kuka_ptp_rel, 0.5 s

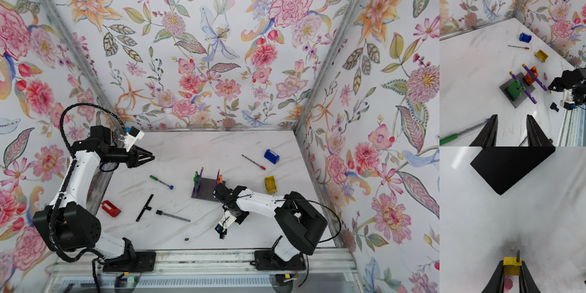R joints 48 90 47 -45 9 -87, 184 -139 29, 13 -9 -99, 71 70 3, 16. L joints 11 88 86 -67 58 40, 336 223 287, 33 -79 -51, -74 -55 38, 33. Camera -120 -61 901, 64 0 -77, -1 -100 0

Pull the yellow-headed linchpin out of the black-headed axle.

R: PTP_REL {A1 -0.13, A2 0.67, A3 -0.72, A4 1.42, A5 -0.13, A6 -0.08}
R: GRIP(0.0)
L: PTP_REL {A1 0.09, A2 0.08, A3 -0.25, A4 0.43, A5 0.48, A6 0.17}
L: GRIP(33.8)
